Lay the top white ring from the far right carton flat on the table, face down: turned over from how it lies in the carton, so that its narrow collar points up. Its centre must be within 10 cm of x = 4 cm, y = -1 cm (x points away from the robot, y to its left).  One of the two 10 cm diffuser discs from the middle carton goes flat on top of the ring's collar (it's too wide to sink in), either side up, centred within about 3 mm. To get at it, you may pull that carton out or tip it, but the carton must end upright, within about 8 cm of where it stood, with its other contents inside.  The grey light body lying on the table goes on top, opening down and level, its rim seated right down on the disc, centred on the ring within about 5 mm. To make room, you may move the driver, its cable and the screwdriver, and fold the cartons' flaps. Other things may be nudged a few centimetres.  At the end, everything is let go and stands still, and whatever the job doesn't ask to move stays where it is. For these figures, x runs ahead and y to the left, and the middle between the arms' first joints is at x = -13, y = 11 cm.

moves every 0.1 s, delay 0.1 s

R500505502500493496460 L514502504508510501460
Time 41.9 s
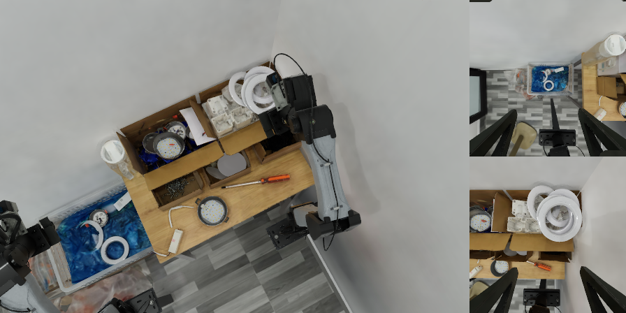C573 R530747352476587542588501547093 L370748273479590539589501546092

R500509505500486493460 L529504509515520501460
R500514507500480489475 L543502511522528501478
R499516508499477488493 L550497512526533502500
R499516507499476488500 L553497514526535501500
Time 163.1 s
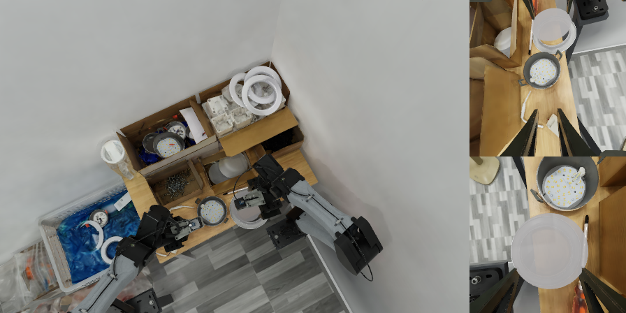C573 R517813303462592487463498593087 L465801283547583530537513408029

R506509493497499498500 L504507500485490496500
R506509493497499498500 L503504499489493496500
R506509493497499498500 L502501500493496497500
R506509493497499498500 L501499499496498497500
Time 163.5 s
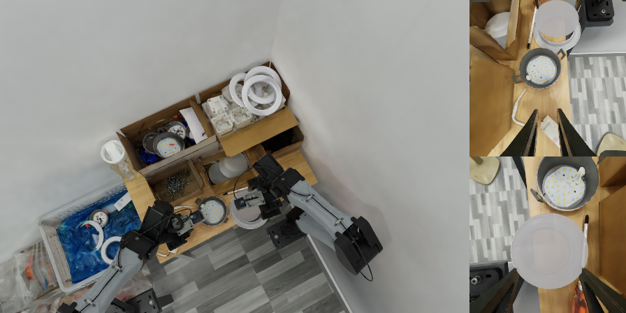C573 R517813303462592487463498593087 L465803283546585525544502410029

R506509493497499498500 L501499500498499498500
R507509493497499498500
R507509493497499498500
R505507494498499498500
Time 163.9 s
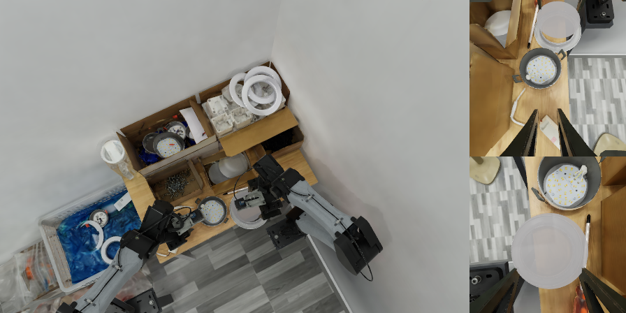C573 R517813303462592486463499593087 L466803284546585524545501411029

R504506495
R505507495
R505506496
R505507495
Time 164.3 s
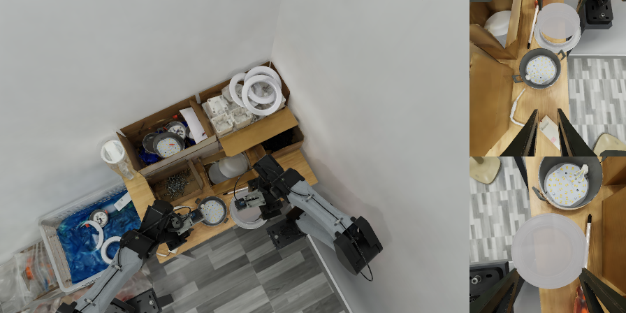C573 R517813303462592486463499593087 L466803283547585524545500411029

R505506496
R505506496
R504506496
R504506495
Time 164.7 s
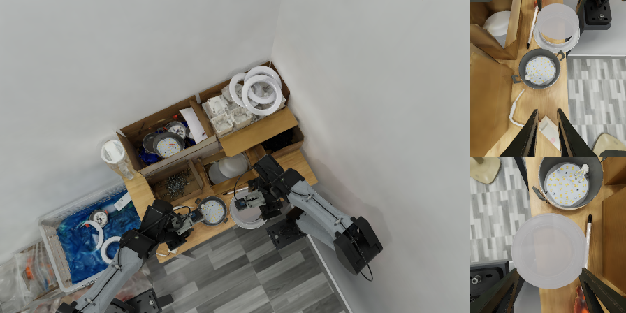C573 R517814303463592486463499593087 L466803283547585523545499411029

R504506495
R504506496
R505506496
R505506496
R504506496
R504506495
R504506496
R505506496
R505506496
R504506496
R506508497
R508510498
R510511498
R510511498
R508511497
R506512496
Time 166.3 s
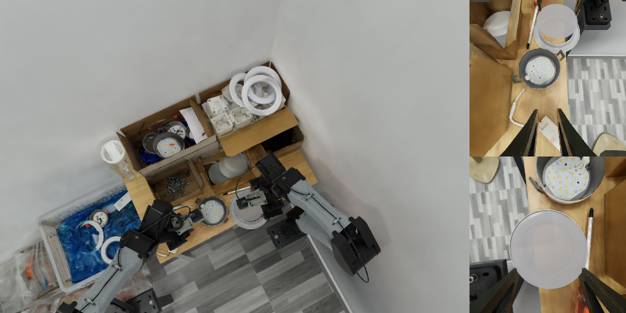C573 R519815304463592487464499593087 L466803283547585523545499411029

R505512495
R504512494
R504509494
R504507494497499499500
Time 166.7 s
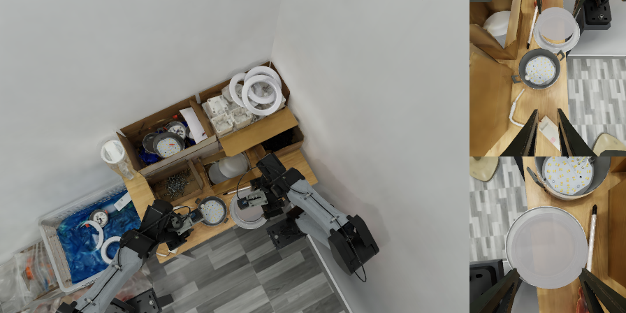C573 R519817304463592487463499593087 L466803283547585523545499411029

R504506494
R504506494
R503505494
R503505494
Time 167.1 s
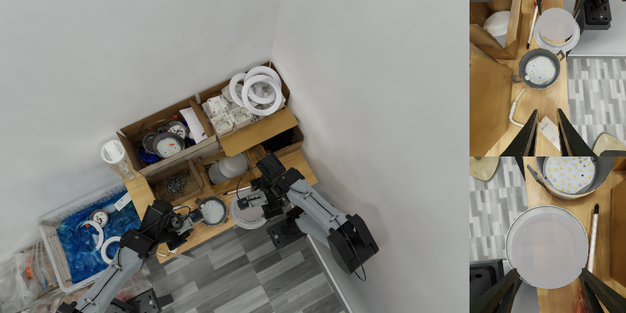C573 R519818304464592486463499593087 L466803283547585523545499411029

R503505494
R504505495
R504505495
R503505494
R503505494
R503505494
R503505494
R503505494
R503505494
R504505494
R503505495
R503505494
R503505494
R503505494
R503505494
R503505494
R503505495
R503505495
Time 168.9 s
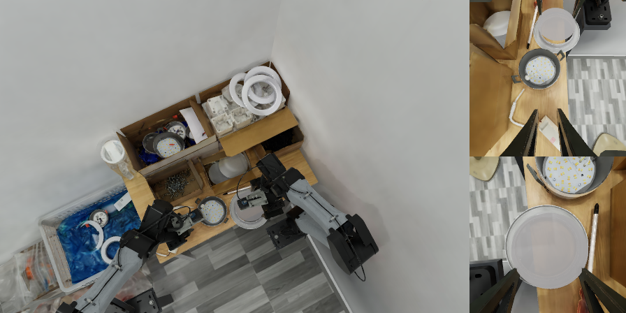C573 R520818304464592486463499593087 L466803283547585523545499411029

R503504495
R502503495
R502503496
R502503496
R502503496
R502504495
R502506495
R502507495
R501507495
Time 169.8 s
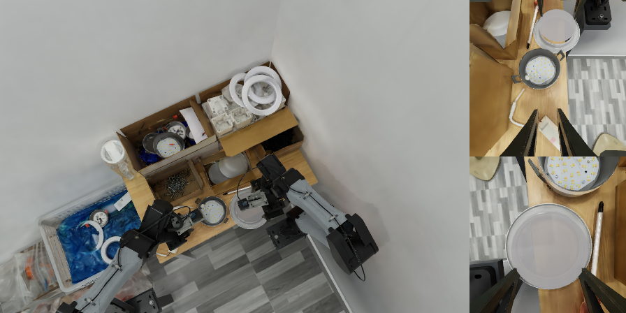C573 R520819303464592486463500593087 L466803283547585523545499411029

R501507494497499500500
R502507494497500500500
R502506493497499500500
R501504494
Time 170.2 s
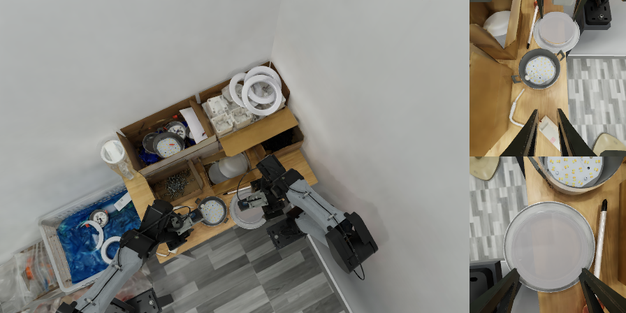C573 R520820303464592486463500593087 L466803283547585523545499411029

R501503494
R501503495
R501503495
R501503494
R501503494
R501503495
R501503495
R501503494
R501503494
R501503495
R501503495
R501503495
R501503494
R501503494
R502503495
R502503495
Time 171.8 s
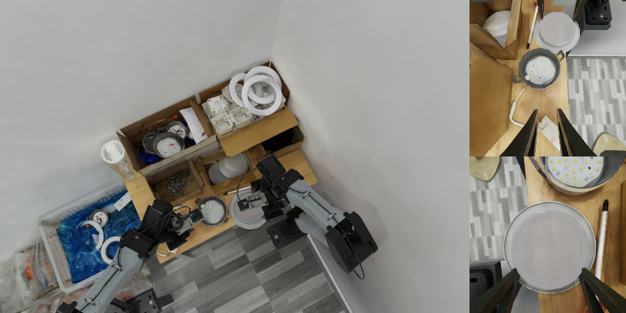C573 R520820303464592485463500593087 L466803283547585523545499411029

R502503495
R502503495
R502503495
R502503495
R502503496
R502502497
R502502498
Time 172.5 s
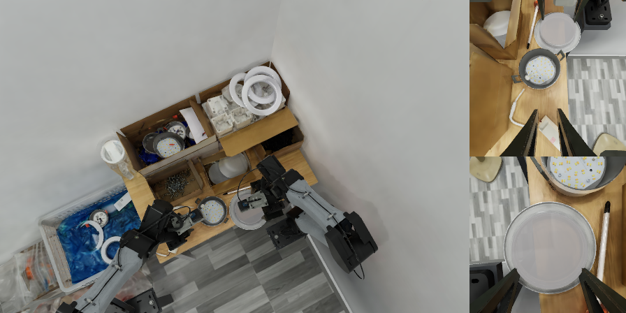C573 R520820303463592484462501593087 L466803283547585523545499411029

R502502498
R502502498499500499514
R502502498499500499506
R502502498
R502502499
R502502499
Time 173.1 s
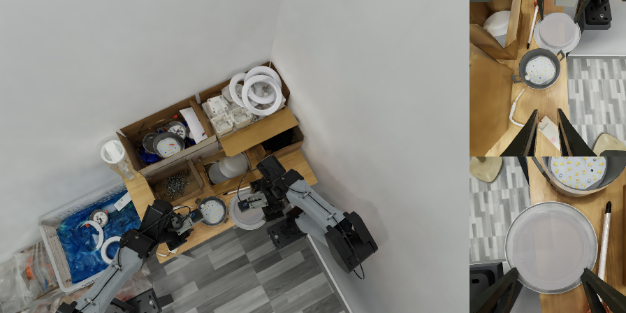C573 R520821302463591484462501592092 L466803283547585523545499411029

R502502499
R502502499
R502502499
R502500500500500500500
R502497502
R503494504501500501500
R503492506
R504487508
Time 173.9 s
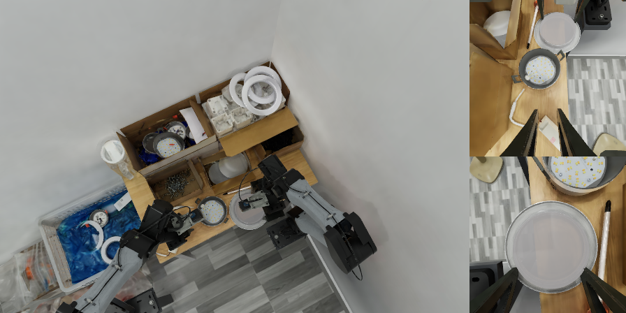C573 R521820302462591483462502593092 L466803283547585523545499411029

R505482510503500501500
R504473515505500502500 L500500499
R499476516507499503500 L500500499
R496482516507498504500 L500500499
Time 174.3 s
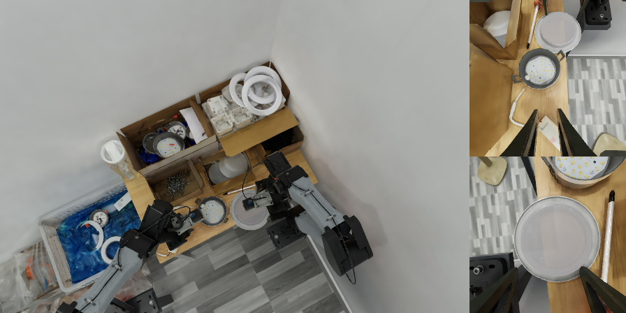C573 R524817303464591481464505593092 L466803283547585523545499411029

R496488511506498503500 L500500500
R496489510505499502500 L500500499
R495489509505499502500 L500500500
R495489509504500502500
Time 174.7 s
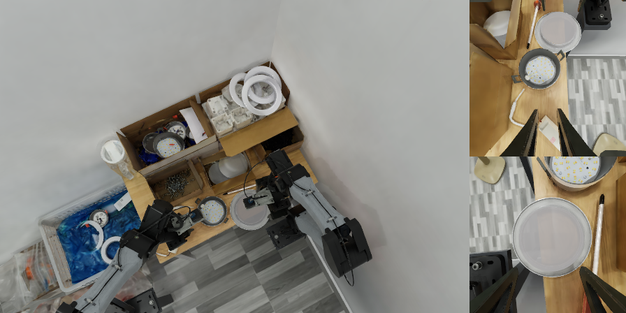C573 R524816303464591482462503593092 L466803283547585523545499411029

R496489509504500502500 L500500499
R495489509504500502500 L500500499
R495489509504500502500 L500500500
R495489510504500502500 L500500499
R495489510504500502500 L501500499
R495489510505500502500 L500500500
R495489510505500503500 L500500500
R496490509504500502500
R496490509504500502500
R495490509504500502500
R495490509504500502500
R495490509504500502500
R496490509504500502500
R496490509504500502500
R495490509504500502500
R495490509505500502500
R495489509505500502500
R496490509504501502500
R496490508504500502500
R492482509506502498500
R488475509507504494500
R485468512509508492500 L501501499
R486468513509512490500 L501501499500501501500
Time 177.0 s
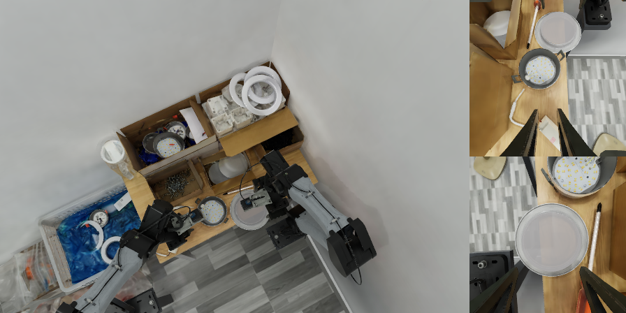C573 R521812303468593484459502591092 L466803283547585523545499411029

R490465516508514491500 L506503499500504507500
R493462519507514493500 L511506500500508512500
R495457525506513498500 L516506502502511517500
R496455529505511502500 L516506503504512519500
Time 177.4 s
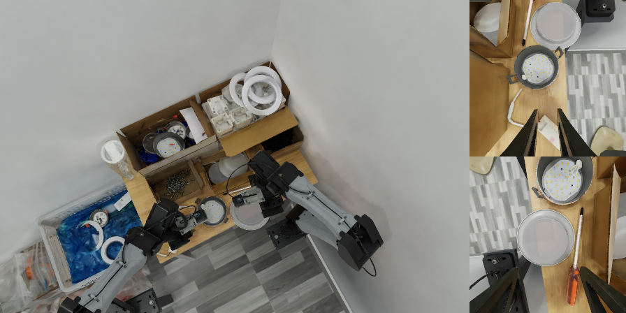C573 R519802305475596490468502595092 L468805283540590518540501408029

R497465524505508503500 L511503504504509514500
R497468527504505506500 L508503504505508513500
R499467530502504509500 L508504503504509513500
R497463534502503512500 L510504502504510514500
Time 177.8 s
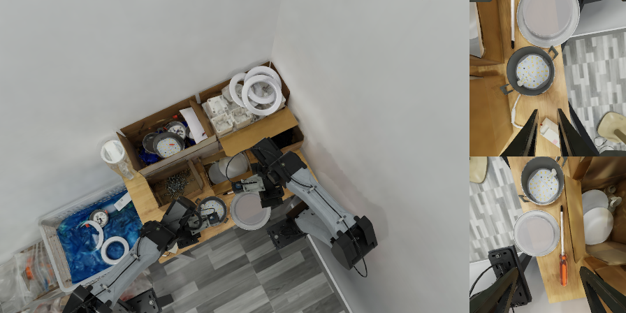C573 R521793313473596492480502598092 L472806283527595517530508405029

R494471522503499510500 L512505503504512516500
R493480511504497508500 L513506503505513518500
R494486504503497505500 L515506504506515519500
R495487503503498504500 L514507503506516520500
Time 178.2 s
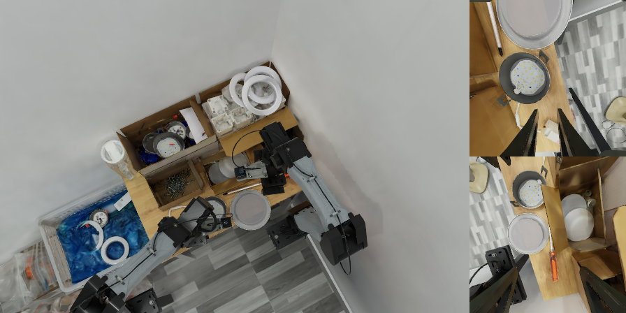C573 R520789318467594492480501598092 L476809282512598515515513402029

R495488504503499504500 L512508505506515518500
R495488504503499503500 L511509506506514516500
R496488504503500503500 L506512506505509511500
R496488504503500503500 L503514506504506507500
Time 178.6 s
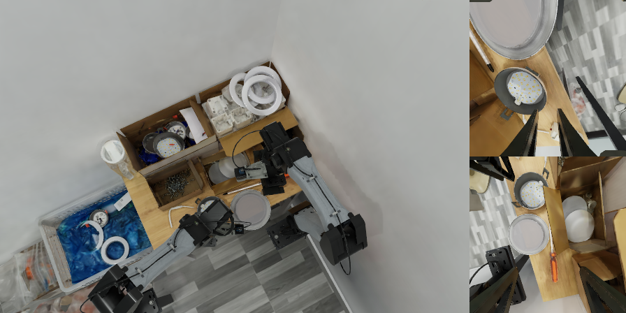C573 R520789318467594492479501598092 L480812282499598517498517402029

R496488504503500503500 L501513505503503504500
R496488504503500503500 L501510503502502502500
R496488504503500503500 L500510501
R497488504503500503500 L499512500
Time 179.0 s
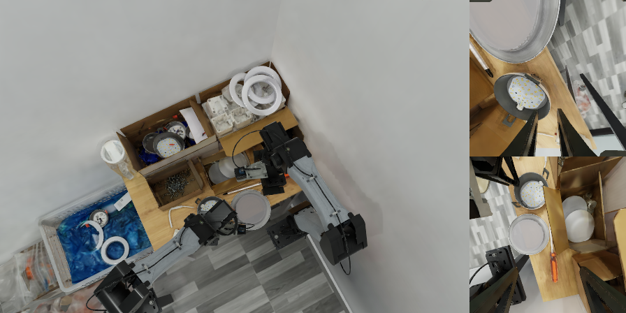C573 R520789318467594492479501598092 L481814285498598520496520402029

R497488504503500503500 L498515499
R496488504503500503500 L496517498499501503500
R496488504503500503500 L495518497499501503500
R496488504503500503500 L494516496499501503500
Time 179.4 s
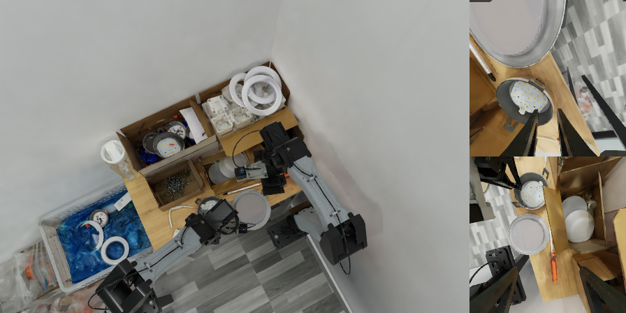C573 R520789318466594492479501598092 L482816286499598521496521402029

R496488504503500503500 L494513495498501503500
R496488504503500503500 L494511495498501503500
R497488504503500503500 L495510495499501503500
R497490503503500502500 L495510495499501503500
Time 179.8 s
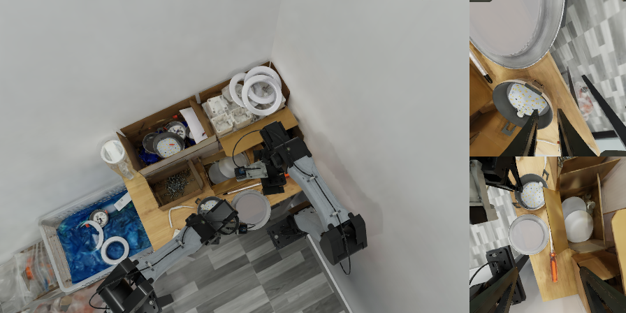C573 R519788318466594492479500598092 L482817286499598521495521402029

R498494502 L495510495499500503500
R499495501 L495510495499500503500
R499495501 L495510495498500503500
R499495501 L494510496498500503500
R499495501 L495509496499500503500
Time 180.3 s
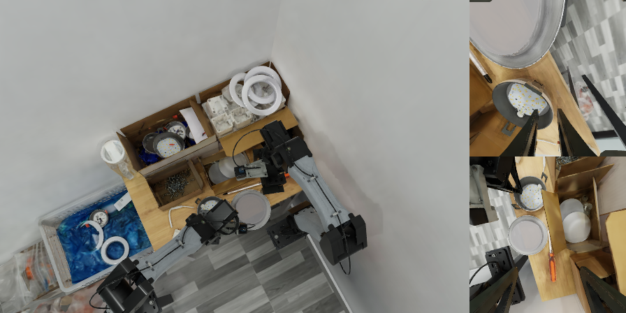C573 R519788319465593493479500598092 L482817286498598521495521402029

R499495502 L495508495
R499495502 L495508495
R500496501 L495508496
R500496500 L495508496
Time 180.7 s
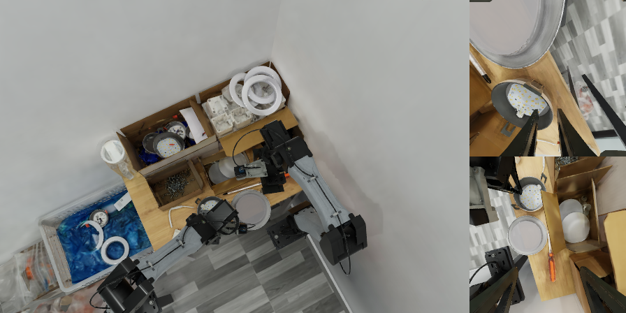C573 R519787319465593493479499598092 L481817286498598521495521402029

R500496500 L495508496
R500497501 L495508496
R500497501 L495508496
R500497501 L495508496
R500497501 L497506497
R500497501 L499503498
R500497501
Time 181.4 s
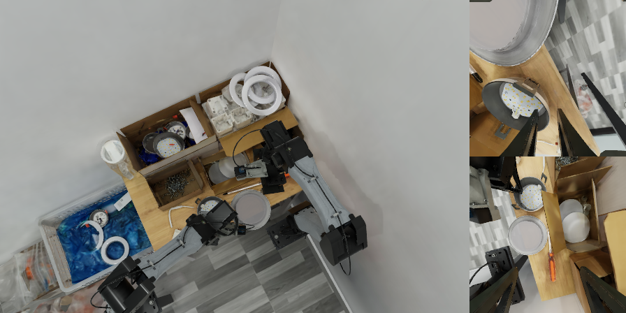C573 R519787319465593494479499598092 L480819285496598520495520402029

R499498501
hold
hold
hold
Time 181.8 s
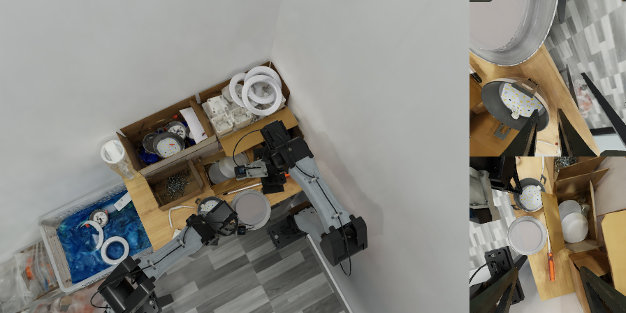C573 R519787319464593494479498598092 L480819285496598520495520402029

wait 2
L501500500500501500495
L501500500500500500495
L501500500500500500490
L501499500500500500490
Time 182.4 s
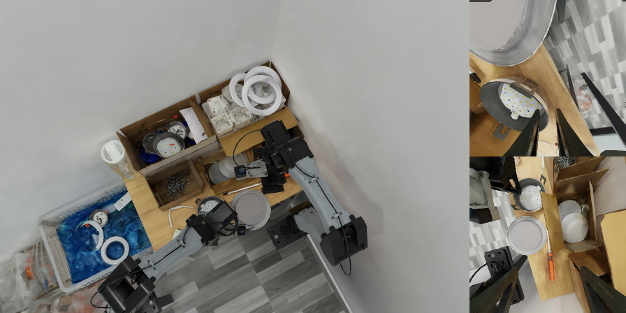C573 R519786319464593494479498598092 L480819285496598520495520402022

L501500500500500500490
L501500500500500499491
L500500500500500500493
L500500500499500500495
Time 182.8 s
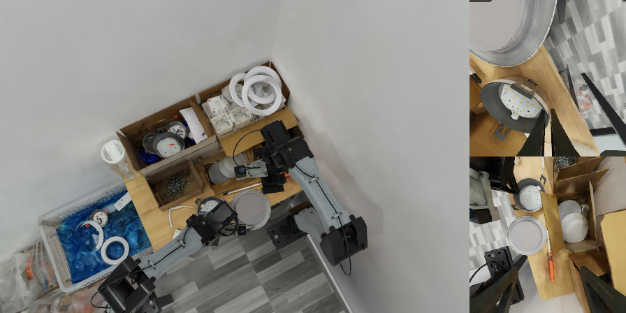C573 R519786319464593494479498598092 L480819285496598521495521402006

L499500499499500500495
L500500499499500500495
L500500499499500500495
L500500499499500500505
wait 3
R491491500502504510500 L499485494
R482481500503509519500 L498472490
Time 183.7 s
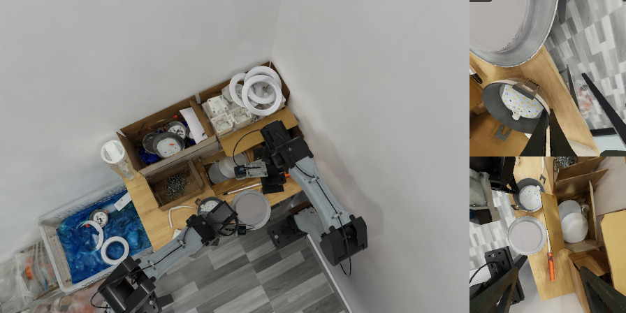C573 R519786319463593495480497598092 L480819284495598520494520402006

R475473498503512527500 L498459489501495493500
R473472493499512531500 L502449493504490485500
R473476491493510532500 L501444496506483476500
R472477490489507533500 L494448493504478472500
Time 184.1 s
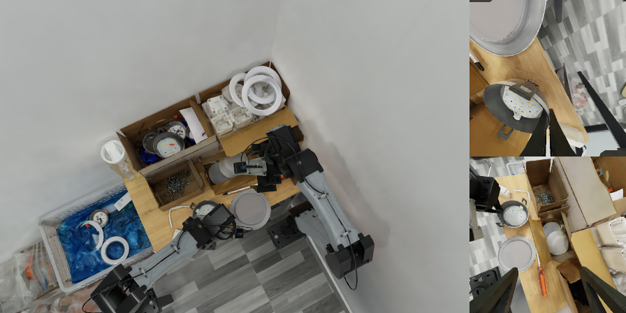C573 R510775321437577511494481598092 L478809280500598520501520402006

R471476489487503533500 L491453492502475469500
R470475487485499533500 L490454493501473467500
R470477484483495532500 L491453494501474466500
R469481481481491531500 L491452495500475465500
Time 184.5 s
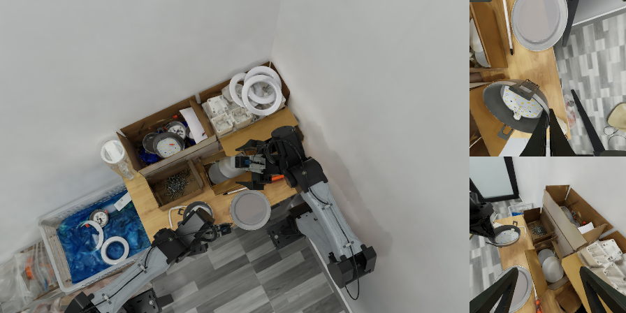C573 R499765322413548511502481598092 L474796278523594526532518407006

R468487475479487528500 L492451501500477464500
R468491471477483525500 L492450505499478463500
R469497469475480519500 L493448508499480463500
R470501471474478515500 L493447509499482462500
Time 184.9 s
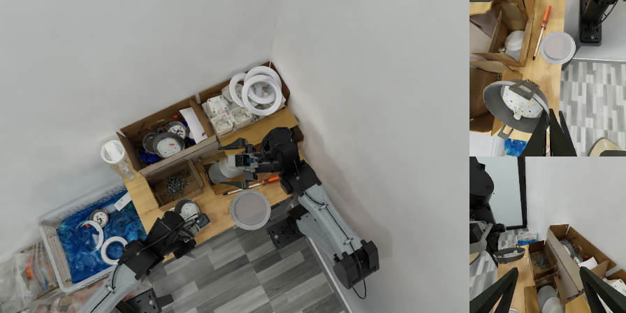C573 R486754317401515493491481598092 L469783281545581537559503419006

R469506474475476509500 L492444510500484461500
R470509476475475504500 L491443509500486461500
R470510478479478500500 L490440508500490460500
R470512479481482497500 L490437508501492460500
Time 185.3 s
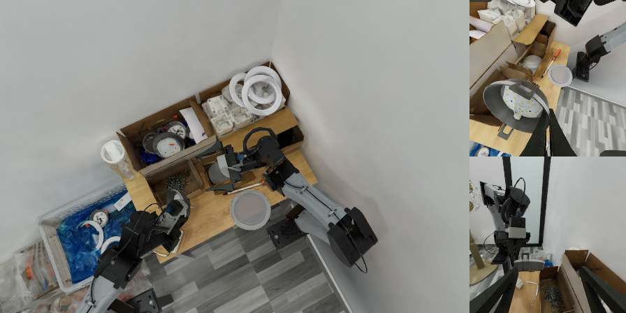C573 R473752311406497466466490594092 L465767288564558550571480433006

R470509480486489496500 L488433507502496459500
R468504483491495496500 L487430506503499459500
R478498492496500499500 L493450498500502471500
R487497502498505500500 L500473490497505484500
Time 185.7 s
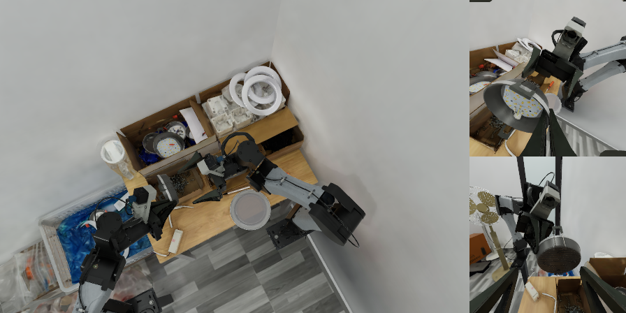C573 R464754302412496453453501588092 L459748295575527560565457437006

R494500508499506500500 L503486488498505492500
R496500508499505500500 L500487492502503495500
R497500507499504500500 L499487494503502497500
R497500506499504500500 L498488494504501498500
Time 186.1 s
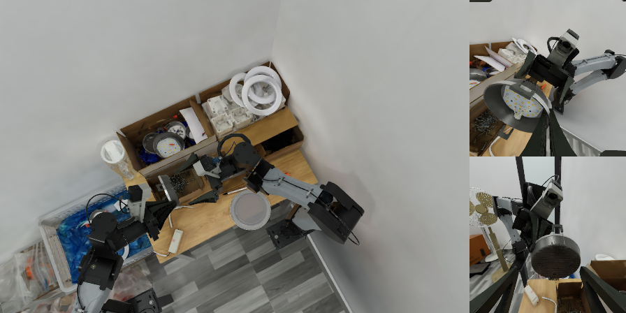C573 R463754302411495454454501589092 L461747293579526556560450438006

R497500506499504500500 L498487495505501498500
R497500506500504500500 L498487495505501499500
R497500506500504500500 L498487495505501499500
R498500505500503500500 L498487495505501499500
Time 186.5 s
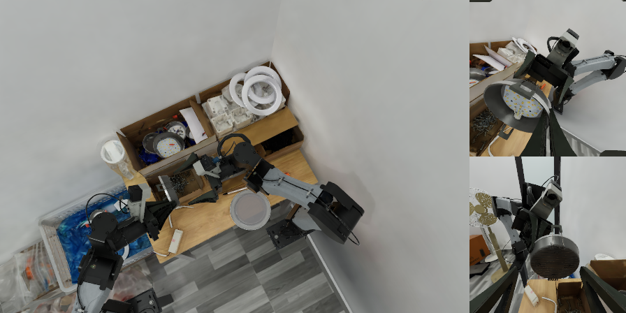C573 R463754302411496455455502589092 L461747293579526556560449438006

R498499505500503501500 L498487495505501499500
R498500505500503500500 L498487495505501499500
R498500505500503500500 L498487495505501499500
R498500505500503500500 L498487495505501499500
R498500505500503501500 L498488496505501499500
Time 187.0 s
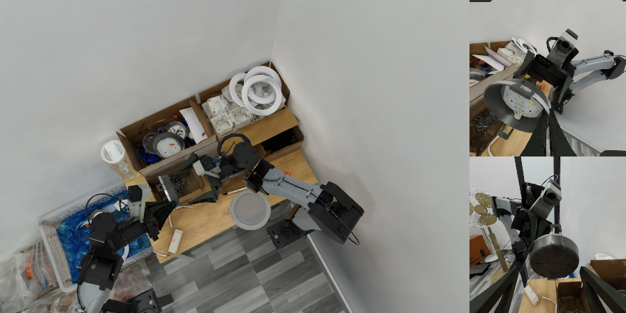C573 R463754302411496455455502589092 L460747293579525556560450438006

R498500505500503501500 L498490497504501499500
R498500505500503500500 L499493499503501499500
R498501505499503500500 L500495500
R498501505500503500500 L500495500
